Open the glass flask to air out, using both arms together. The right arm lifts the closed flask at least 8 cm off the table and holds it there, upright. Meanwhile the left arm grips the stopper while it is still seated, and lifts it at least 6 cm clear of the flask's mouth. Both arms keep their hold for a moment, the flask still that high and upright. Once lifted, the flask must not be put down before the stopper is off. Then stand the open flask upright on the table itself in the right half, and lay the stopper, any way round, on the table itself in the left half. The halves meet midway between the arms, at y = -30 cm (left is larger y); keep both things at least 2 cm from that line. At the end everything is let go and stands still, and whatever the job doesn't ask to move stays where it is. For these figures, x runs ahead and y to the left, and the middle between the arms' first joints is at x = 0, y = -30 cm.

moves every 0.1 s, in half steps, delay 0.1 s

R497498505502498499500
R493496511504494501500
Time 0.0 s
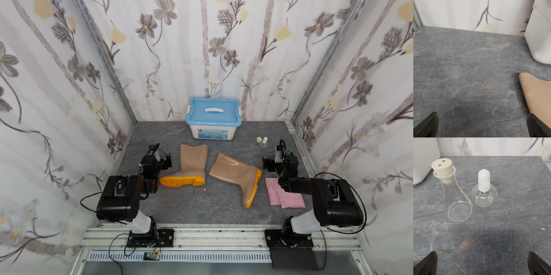C550 R590705381497547588600502502093 L436702385501539592599489503093

R482490524511486501500
R474482537517478501500
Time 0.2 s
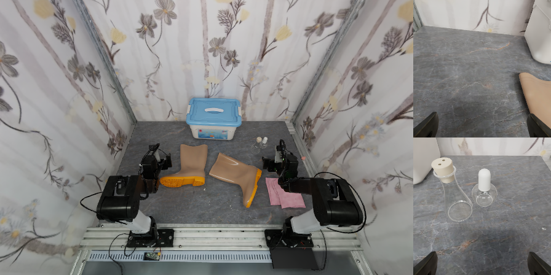C550 R590706381496548588600502503093 L436702385501539592599489503093

R463468556525470500500
R455454571532464502500
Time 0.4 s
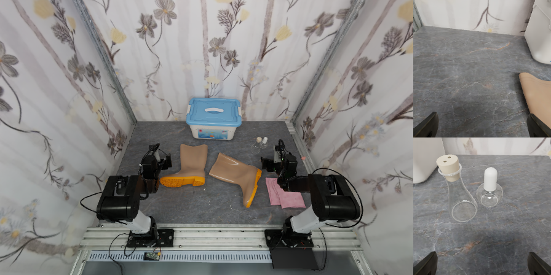C550 R588707383492546588600503508093 L436702385501539592599489503093

R455448571534462502500
R456448562534464502500
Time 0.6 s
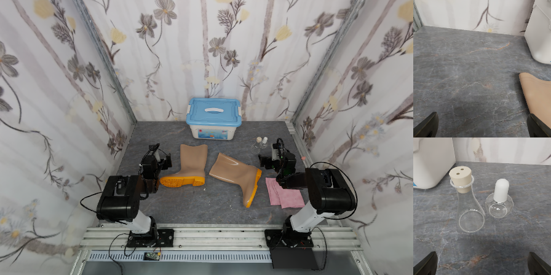C550 R584705388484541590599503516093 L436702385501539592599489503093

R466456544529472499500
R474464531523478499500
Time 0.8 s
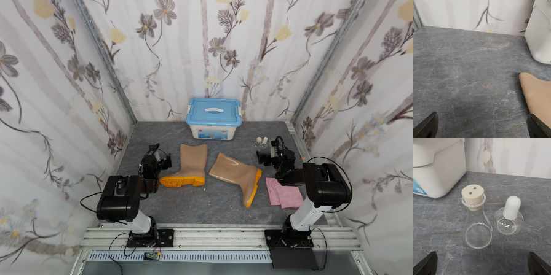C550 R582703393476535591597503524093 L436702385501539592599489503093

R485472519516486499500
R491478511510490499500
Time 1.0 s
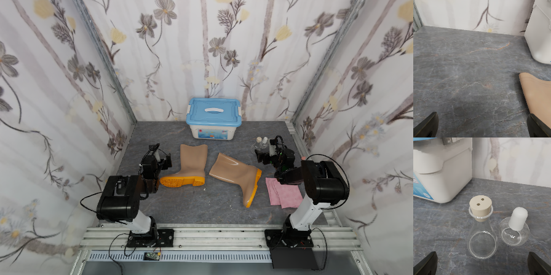C550 R580702394472531591596502529093 L436702385501539592599489503093

R496484508508494498500
R498490507506496498500
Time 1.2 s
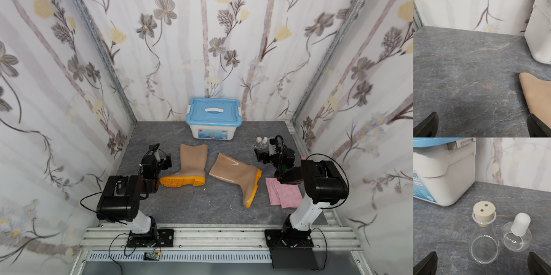C550 R579701395470530591595502531093 L436702385501539592599489503093

R500490506506498498500
R500490506
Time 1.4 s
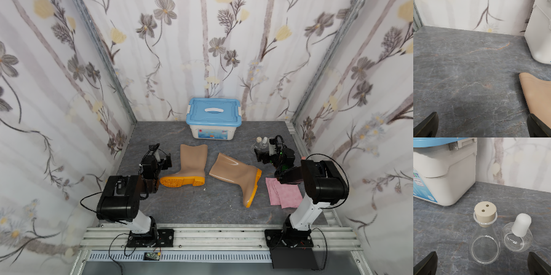C550 R579700395470529591595501531093 L436702385501539592599489503093

R502492506
R501496504
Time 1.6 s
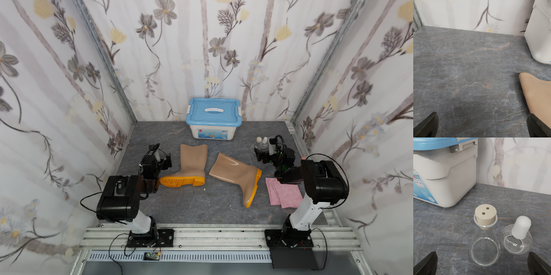C550 R579700395470529591595501531093 L436702385501539592599489503093

hold
hold
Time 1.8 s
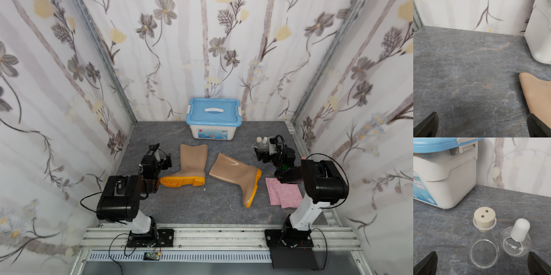C550 R579699396469527591595500532093 L436702385501539592599489503093

hold
hold
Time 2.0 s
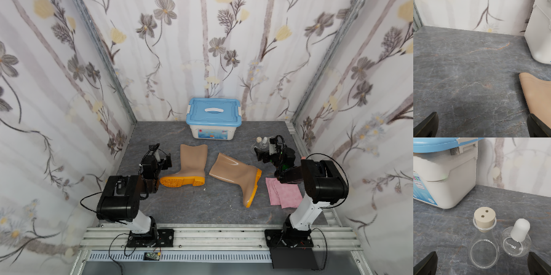C550 R579699396469527591595500532093 L436702385501539592599489503093

R497504511498500501472
R493508525498500501472
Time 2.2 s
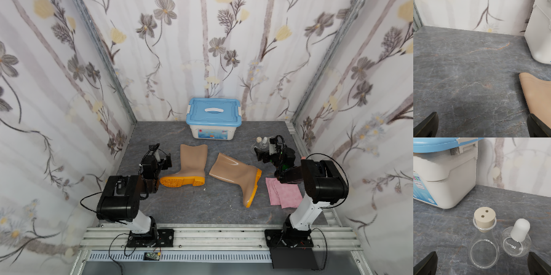C550 R579699396469527591595500532087 L436702385501539592599489503093

R487512546498500501486
R484518555
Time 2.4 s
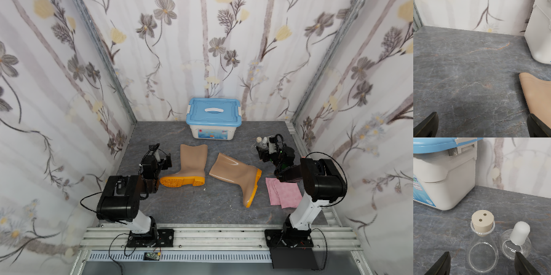C550 R579699399469527591595500532066 L436702385501539592599489503093

R481518552
R482518543
